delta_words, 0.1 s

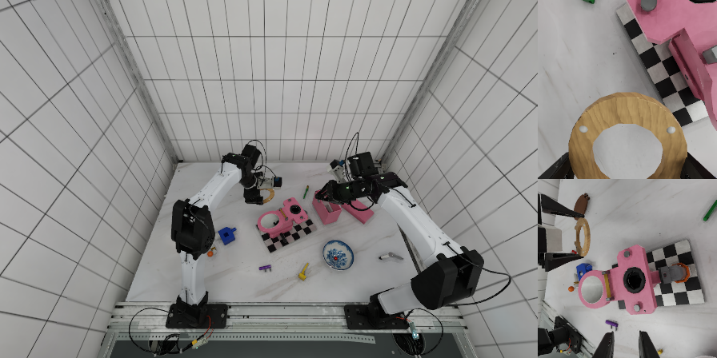R 182 633 451, -61 72 32, 79 59 18, 21. L -36 723 527, 35 93 15, -1 17 -99, 79. Camera 882, 0 76 64, 100 0 0

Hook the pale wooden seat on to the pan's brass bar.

R left 51 up 19 away 19 tipnear 1 ccw 1 tipleft 11 open 1 L right 34 up 26 near 12 tipaway 4 cw 5 tipright 8 close 41
